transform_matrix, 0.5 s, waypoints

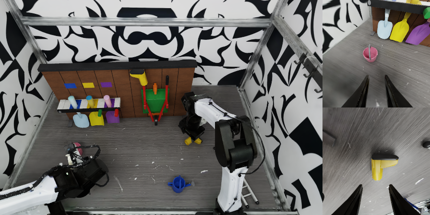R 353 -206 65, -1 2 -100, -76 -65 -1, 58. L 212 259 101, 76 36 -54, 44 -90 3, 36. Camera -127 -58 870, 63 -2 -78, 0 -100 2
right matrix: 0.650 -0.760 -0.008 0.353 -0.760 -0.650 0.022 -0.206 -0.022 -0.008 -1.000 0.065; gripper: 0.058
left matrix: 0.476 0.440 0.761 0.212 0.261 -0.897 0.356 0.259 0.840 0.030 -0.542 0.101; gripper: 0.036

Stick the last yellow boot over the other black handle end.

right matrix: 0.651 -0.759 -0.007 0.354 -0.759 -0.651 0.007 -0.209 -0.010 0.000 -1.000 0.064; gripper: 0.059
left matrix: 0.448 0.475 0.757 0.228 0.239 -0.880 0.411 0.289 0.861 -0.003 -0.508 0.085; gripper: 0.035
